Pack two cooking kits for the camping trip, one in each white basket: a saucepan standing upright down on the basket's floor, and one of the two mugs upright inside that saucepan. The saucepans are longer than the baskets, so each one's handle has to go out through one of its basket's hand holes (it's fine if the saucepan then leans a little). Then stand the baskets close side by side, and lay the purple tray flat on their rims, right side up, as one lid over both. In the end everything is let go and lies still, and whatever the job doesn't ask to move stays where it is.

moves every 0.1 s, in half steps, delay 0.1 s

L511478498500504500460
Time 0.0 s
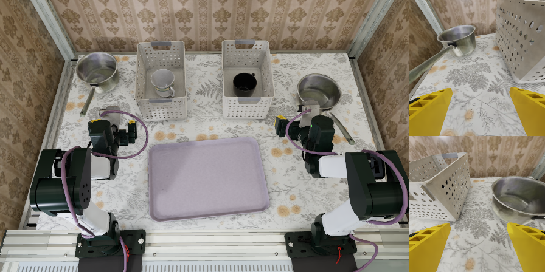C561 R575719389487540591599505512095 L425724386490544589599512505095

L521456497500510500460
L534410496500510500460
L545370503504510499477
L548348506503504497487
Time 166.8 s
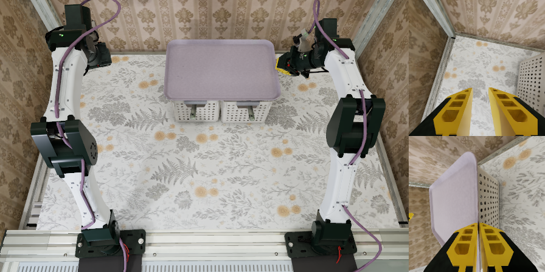C561 R560701424439569538575566499003 L420681415489583555597497524026

R507500505503504495497
R507500505503504495497
R507500505503504495497
R507500505503504495497
R507500505503504495497
R507500505503504495497
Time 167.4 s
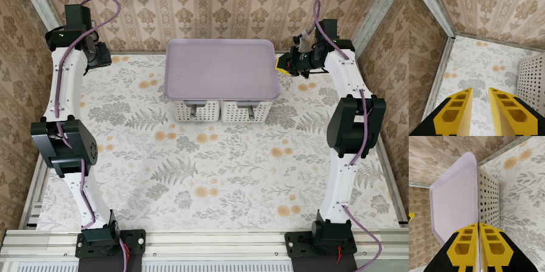C561 R560701425438569538574567499003 L420681415489583555597497524026

R508500503502504493497
R508500503502504493497
R507500502502504493497
R505500503500502494497
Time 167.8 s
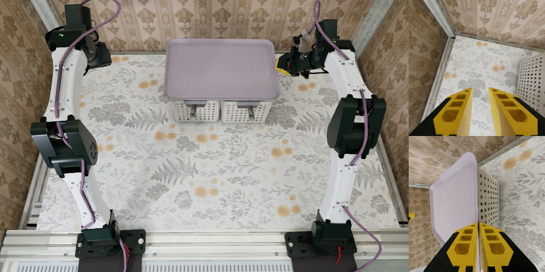C561 R560701425439569539574567499003 L420681415489583555597497524026

R504500502
hold
hold
hold
hold
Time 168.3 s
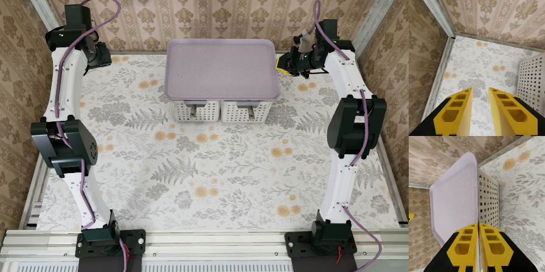C561 R561701425439569539575566499003 L420681415489583555597497524026

hold
hold
hold
hold
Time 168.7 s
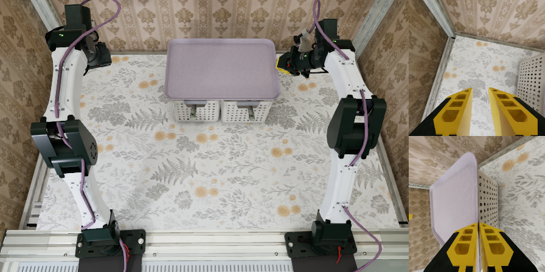C561 R561700425440570540576565499003 L420681415489583555597497524026

hold
hold
R499504501501500501514
R499504501501500501513
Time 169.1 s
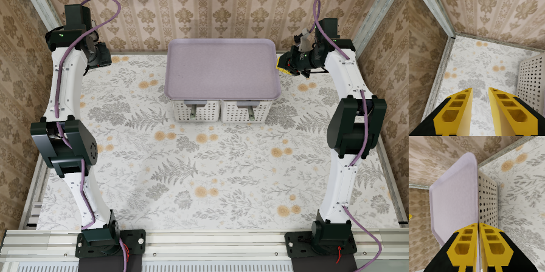C561 R562701425442571540577564498005 L420681415489583555597497524026

R497502500500500503510
R494500500
R494500500
R494500500
R494500500
R495502497
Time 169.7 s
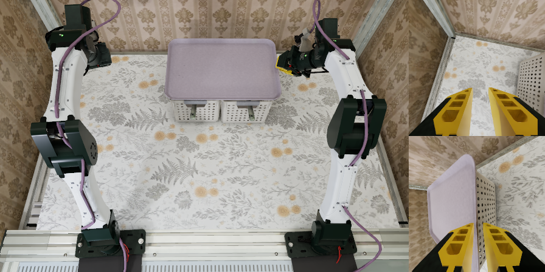C561 R562701425442571541577564498015 L420681415489583555597497524026

R508486488
R521472479
R533444471
R538416464
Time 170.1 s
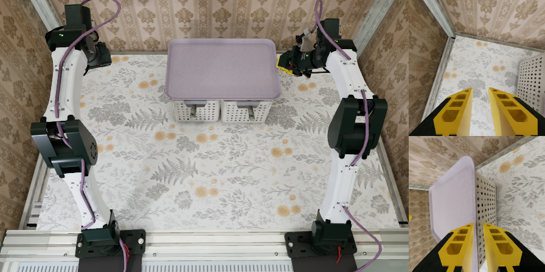C561 R564701425441570540576565496015 L420681415489583555597497524026

R528394465
R519386467507494499500
R505420466503492497500
R498454467499492499500
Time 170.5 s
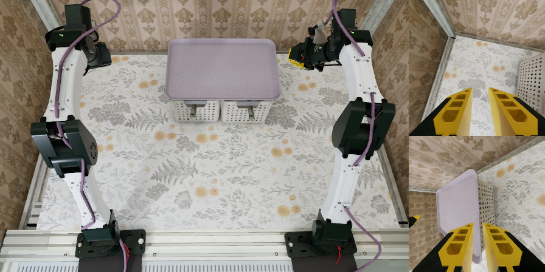C561 R569688423442569543576565497015 L420681415489583555597497524026

R496476471496494498500
R497482479
R498480483
R497478487504496499500
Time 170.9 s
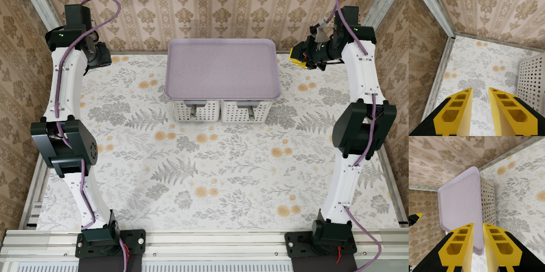C561 R569687421441570540576565496015 L420681415489583555597497524026

R499480490
R498482491
R499482493
R500482494
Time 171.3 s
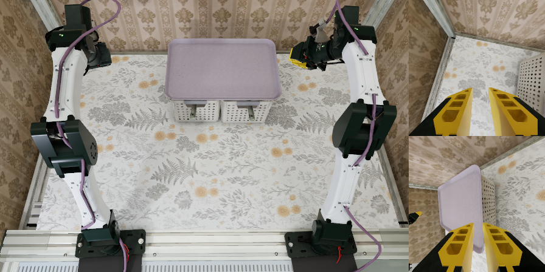C561 R569687421441570539576565497015 L420681415489583555597497524026

R499486496
R500492497
hold
R501508501
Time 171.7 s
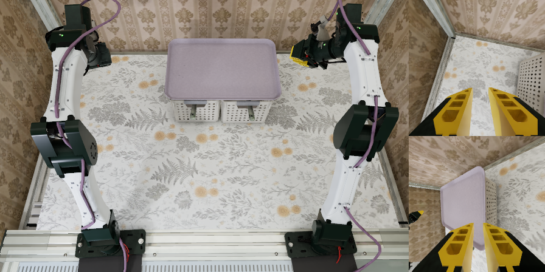C561 R569684420441569541576565499015 L420681415489583555597497524026

R501510501
R501510501
R501510501
R501510501
R500508503
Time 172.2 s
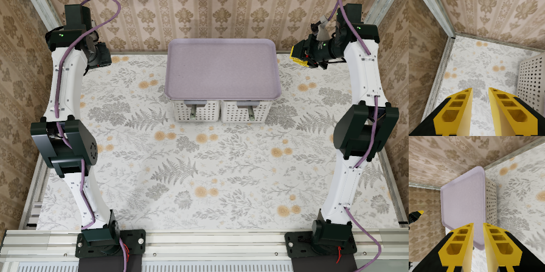C561 R569684420441570540576565499015 L420681415489583555597497524026

R500504503
R501502504
R501502504
R501502504
R501502504
R501502504
R501502504
R500502503
R500502503
hold
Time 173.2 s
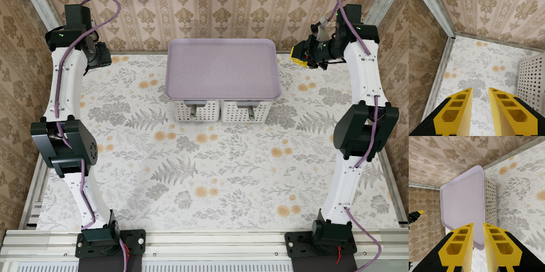C561 R569684420441570540576565499015 L420681415489583555597497524026

hold
hold
hold
hold
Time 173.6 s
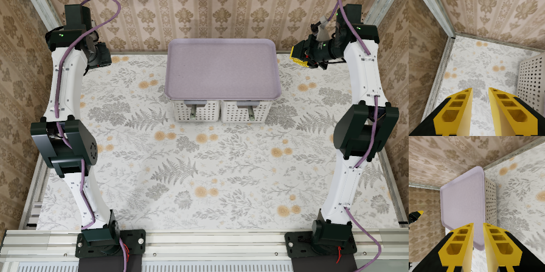C561 R569684420441570541576565499015 L420681415489583555597497524026

hold
hold
hold
hold
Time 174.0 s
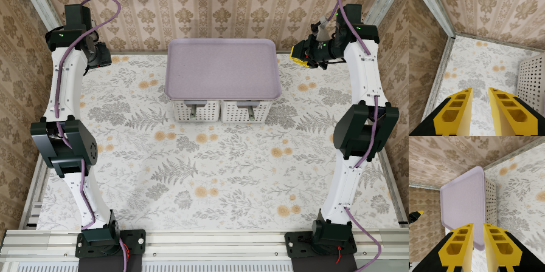C561 R569684420441570541576565499015 L420681415489583555597497524026

done
